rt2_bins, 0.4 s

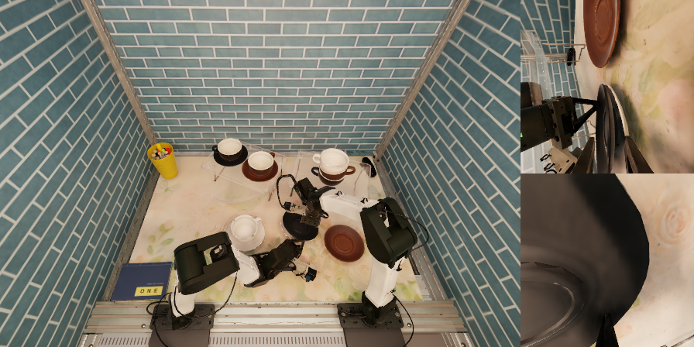R 353 -161 32, 27 -12 -95, 90 -32 30, 0. L 222 -98 60, 62 -67 -41, -28 30 -91, 27. Camera -132 57 892, 65 -1 -76, -1 -100 0

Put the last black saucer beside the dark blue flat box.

0 128 128 128 127 126 128 255 128 128 129 128 128 128 182
